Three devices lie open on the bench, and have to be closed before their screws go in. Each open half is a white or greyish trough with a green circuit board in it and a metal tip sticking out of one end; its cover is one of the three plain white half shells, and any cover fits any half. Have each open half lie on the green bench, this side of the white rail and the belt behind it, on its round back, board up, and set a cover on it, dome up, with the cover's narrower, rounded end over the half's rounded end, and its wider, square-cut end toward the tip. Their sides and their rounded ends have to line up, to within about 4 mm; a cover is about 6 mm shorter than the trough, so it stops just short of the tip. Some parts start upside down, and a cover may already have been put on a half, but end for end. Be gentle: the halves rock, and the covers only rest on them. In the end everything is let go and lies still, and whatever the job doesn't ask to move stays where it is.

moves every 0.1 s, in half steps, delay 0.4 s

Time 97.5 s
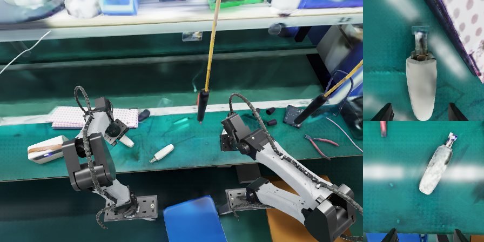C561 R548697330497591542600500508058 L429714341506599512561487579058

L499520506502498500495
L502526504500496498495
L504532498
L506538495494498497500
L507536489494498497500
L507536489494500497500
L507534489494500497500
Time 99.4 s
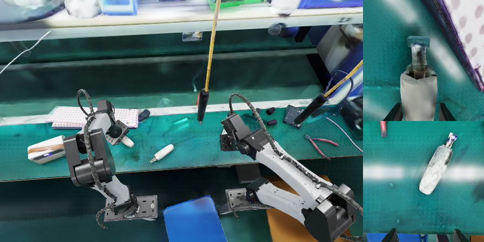C561 R548697330497591542600500508058 L428719343506599513558485580037

L500500500500500500495
L500500500500500500507
hold
hold
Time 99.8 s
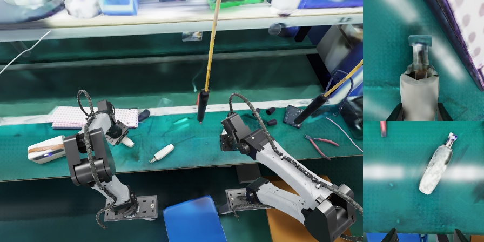C561 R548697330497591542600500508058 L428720343506599513558486580035

hold
hold
hold
L500498500
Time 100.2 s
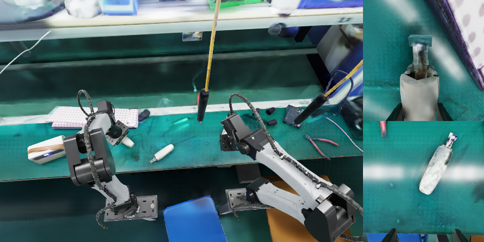C561 R548697330497591542600500508058 L428720343506599513558486580035

L500496500
L500494500496500504500
L502492500494500505500
L502492502489502509500
L501492506485502513500
L495494508485500513500
L494496503487498513500
L492498499491496509500
L492498499493496509500
L492498499493498507500
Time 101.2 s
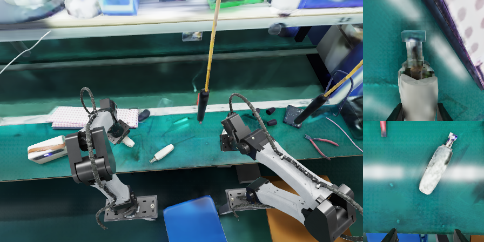C561 R548697330497591542600500508058 L430719344504600508560491579035

L492498499496498506500
L490498499496498506500
L490498499496498506500
L492498499496498506500
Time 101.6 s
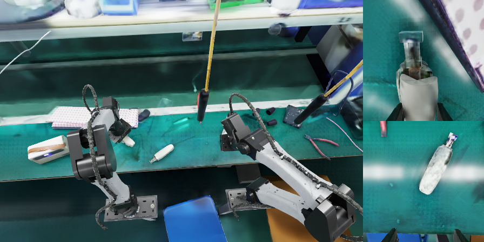C561 R548697330497591542600500508058 L430719344502600507560494580035

L494498499
L496498500
hold
L502498504
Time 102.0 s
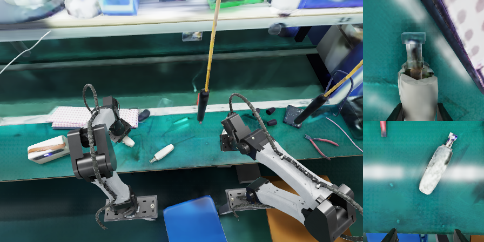C561 R548697330497591542600500508058 L429719344501600505560496580035

L502498504
L502498504
L504500504
L504500502
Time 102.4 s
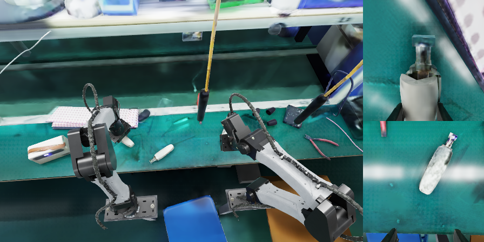C561 R548697330497591542600500508058 L428719343498600503559498581035

L502500502
L502500502
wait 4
L502498502502502498500
L502498502502504500500
L502498502502506500500
L502496502500508500500
L502498502500508500500
L502500502
hold
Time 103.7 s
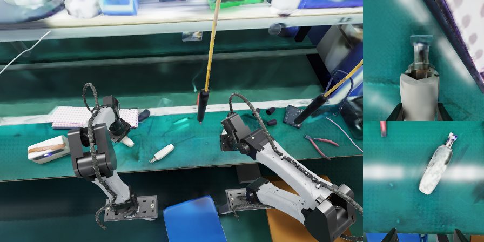C561 R548697330497591542600500508058 L429719343499600504560498580035

hold
hold
hold
L502500502500502500524
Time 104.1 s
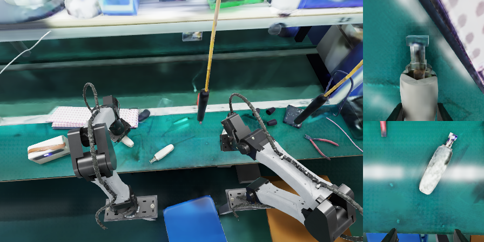C561 R548697330497591542600500508058 L429719344499600504561498579035

L502502500500502500524
L500502500500500500515
hold
hold
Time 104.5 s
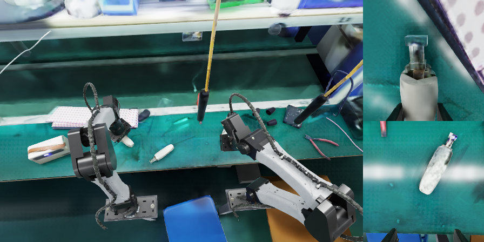C561 R548697330497591542600500508058 L429719344499600504562498578043

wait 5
L500494500
L500488498
L496466498
L492446499
L479420492
L467400483
L452392470
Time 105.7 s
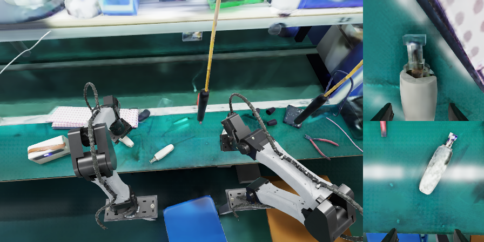C561 R548697330497591542600500508058 L429719344499600504562498578058

L447394463
L459418460
L473438464494504499500
L491462469494506497500
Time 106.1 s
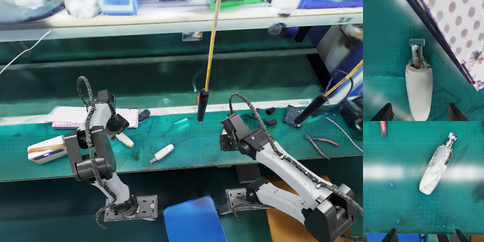C561 R548697330497591542600500508058 L424707345499600506562496579058

L498474478
L499480484
L499480490
L499480492
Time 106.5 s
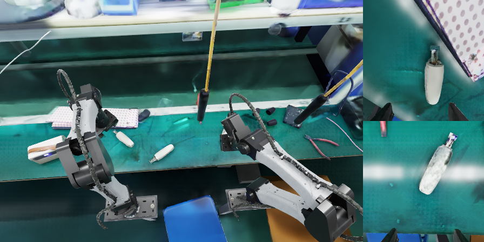C561 R548697330497591542600500508058 L418698342499600504562497579058

L497480494
L496482496
L498488498
L500496500
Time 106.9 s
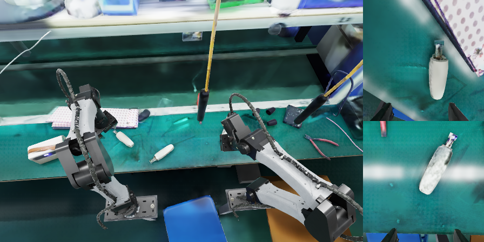C561 R548697330497591542600500508058 L419698340500600502563498578058

hold
hold
hold
hold
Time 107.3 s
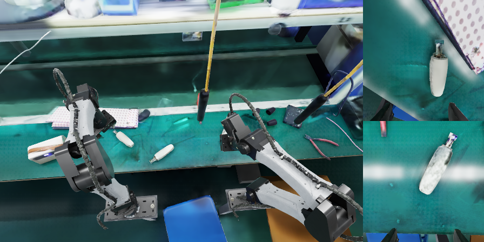C561 R548697330497591542600500508058 L418695340499600504563497578058

hold
hold
hold
hold
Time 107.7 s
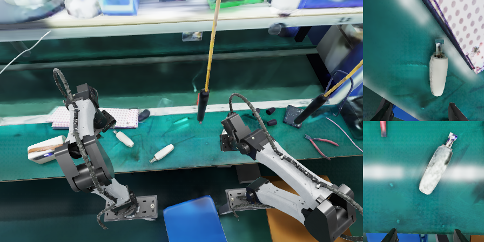C561 R548697330497591542600500508058 L418695340499600504563497578058

hold
hold
hold
hold
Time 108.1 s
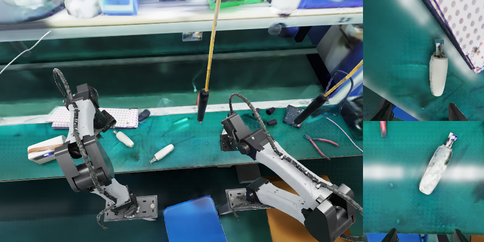C561 R548697330497591542600500508058 L418695340499600504563497578058

hold
hold
hold
hold
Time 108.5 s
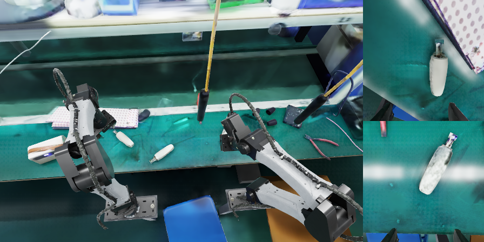C561 R548697330497591542600500508058 L418695340499600504563497578058

done
